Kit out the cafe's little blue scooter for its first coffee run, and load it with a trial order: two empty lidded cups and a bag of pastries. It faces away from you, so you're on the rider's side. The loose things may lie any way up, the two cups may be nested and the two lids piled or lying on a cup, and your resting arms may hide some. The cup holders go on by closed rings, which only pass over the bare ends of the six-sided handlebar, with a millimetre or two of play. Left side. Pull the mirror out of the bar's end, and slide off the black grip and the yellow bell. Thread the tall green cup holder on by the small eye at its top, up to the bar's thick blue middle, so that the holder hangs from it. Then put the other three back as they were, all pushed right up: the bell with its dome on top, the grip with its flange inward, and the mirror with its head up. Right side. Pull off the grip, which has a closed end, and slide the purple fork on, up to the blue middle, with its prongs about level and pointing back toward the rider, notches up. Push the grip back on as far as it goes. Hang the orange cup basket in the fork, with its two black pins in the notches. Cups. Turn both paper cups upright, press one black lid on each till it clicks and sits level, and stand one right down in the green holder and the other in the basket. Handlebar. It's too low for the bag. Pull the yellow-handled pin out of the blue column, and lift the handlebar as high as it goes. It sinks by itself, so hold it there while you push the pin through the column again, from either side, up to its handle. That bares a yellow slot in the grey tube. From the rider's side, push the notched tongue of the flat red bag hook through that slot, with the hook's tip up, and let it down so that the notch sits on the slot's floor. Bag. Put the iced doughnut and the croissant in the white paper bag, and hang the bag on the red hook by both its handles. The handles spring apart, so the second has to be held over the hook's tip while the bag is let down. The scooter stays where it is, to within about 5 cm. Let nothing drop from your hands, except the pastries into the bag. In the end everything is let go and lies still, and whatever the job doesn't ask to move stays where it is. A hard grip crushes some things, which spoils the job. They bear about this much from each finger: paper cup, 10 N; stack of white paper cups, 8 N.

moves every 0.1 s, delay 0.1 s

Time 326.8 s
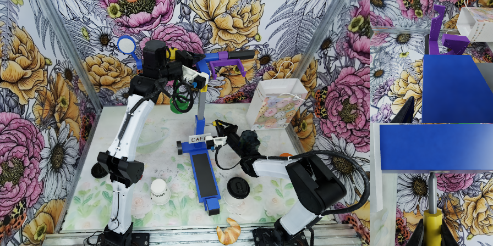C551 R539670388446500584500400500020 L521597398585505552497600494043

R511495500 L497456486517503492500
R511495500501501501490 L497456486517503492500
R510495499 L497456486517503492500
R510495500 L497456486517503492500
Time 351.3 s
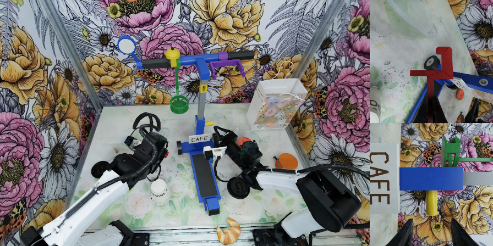C551 R535668374444499583501400499049 L482666346516569570551434554008

L557442508517514473493
L558440508518515472493
L558437507518515472493
L557436507518515472493
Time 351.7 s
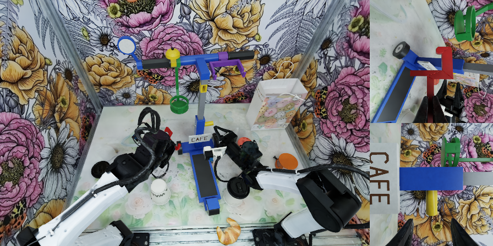C551 R535668374444499583501400499049 L495653348536554576541417539008

L557433507519515472493
L558433506519515472493
L557433505520516472493
L556431503520516471493
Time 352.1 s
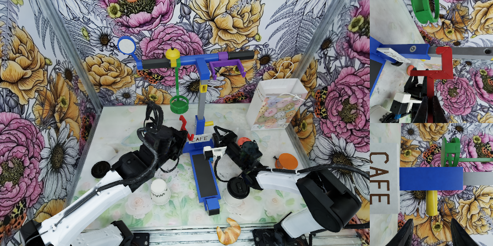C551 R535668374444499583501400499049 L510639350553533578525406523008

L555428502521516471493
L541439505517513477493
L527451507514510482493
L516463507511508487493
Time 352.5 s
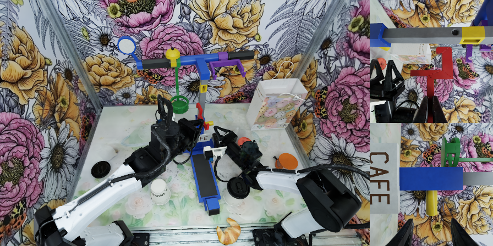C551 R535668374444499583501400499049 L522627353564513576510401509008

L512471507509507490493
L509476508508506492493
L509478508507506493493
L509478507507506493493
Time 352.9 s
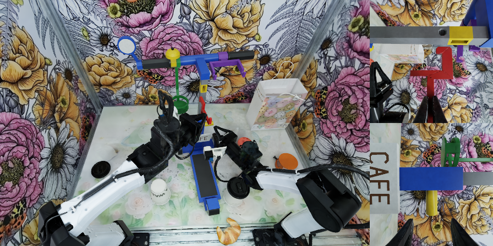C551 R535668374444499583501400499049 L522625356565509575506400507008

L509478507507506494493
L508480503507506494493
L508482501506506494493
L508483499506506495493
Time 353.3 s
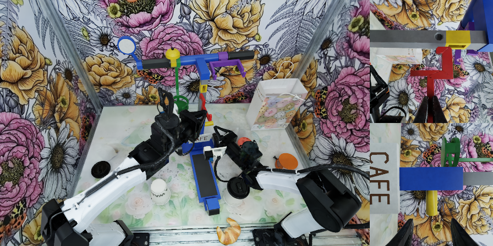C551 R535668374444499583501400499049 L523623358566507575504400506008

L507484499506505495493
L507484500506505495493
L507484500506505495493
L506485500506504496493
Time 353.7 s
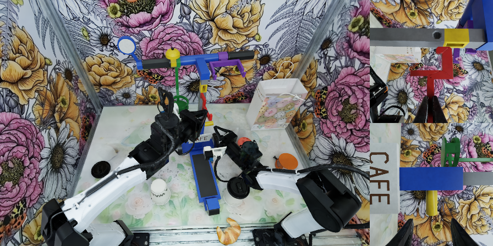C551 R535668374444499583501400499049 L524622358568505573503400505008

L504487499505503497493
L502490498504501498493
L500494499
hold
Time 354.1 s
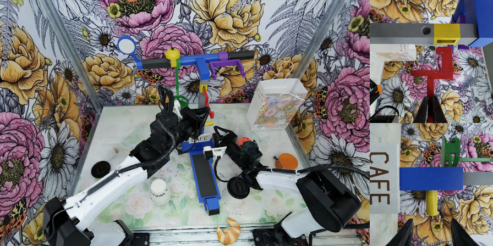C551 R535668374444499583501400499049 L525619358570500572500400501008

hold
hold
L500502500
L500502500
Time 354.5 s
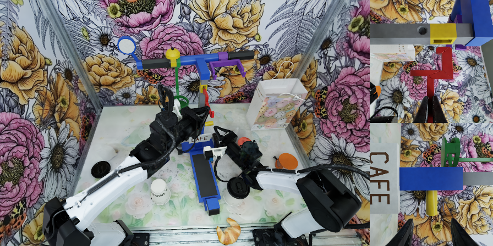C551 R535668374444499583501400499049 L525619358570500572500400500008

L500502500
L500502500
hold
L500502500
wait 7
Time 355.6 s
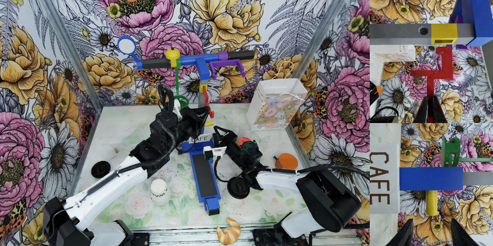C551 R535668374444499583501400499049 L525619358570500572500400500008

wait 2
L500499503500502500493
L500499505500503500493
L500498505500503500493
L501499504
L502500501
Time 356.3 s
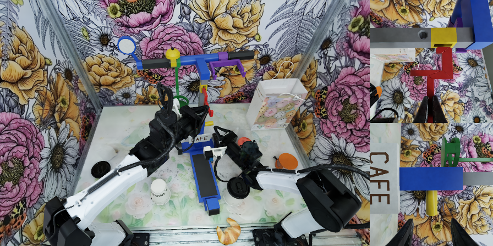C551 R535668374444499583501400499049 L524619359570500571500400500008

hold
hold
hold
L501500504
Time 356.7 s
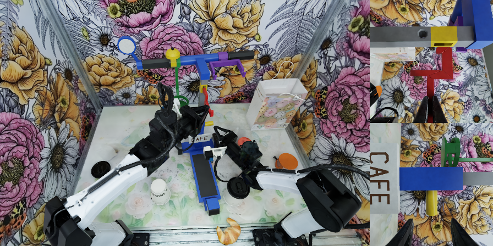C551 R535668374444499583501400499049 L525619359571500571501400500008

L501500507
L501500507
L500500507
L499499507
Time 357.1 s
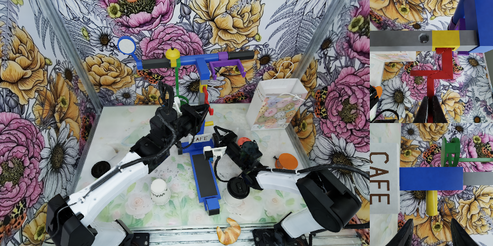C551 R535668374444499583501400499049 L525619362571501570501400501008

L498498508
L499499506
L499498503
hold
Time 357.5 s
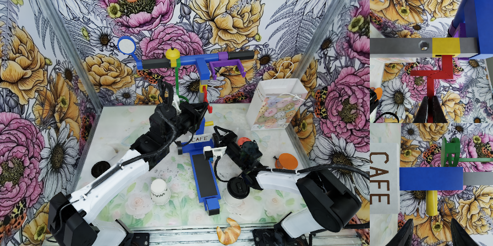C551 R535668374444499583501400499049 L524619364571501570501400501008

hold
hold
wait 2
L498500506500499500493
L497501510
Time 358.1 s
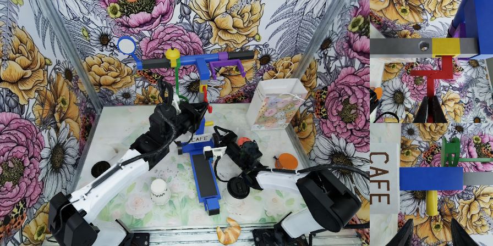C551 R535668374444499583501400499049 L524619364571501570501400501008

L496501512499498500493
L496502511
L496502510499497500493
L495503511
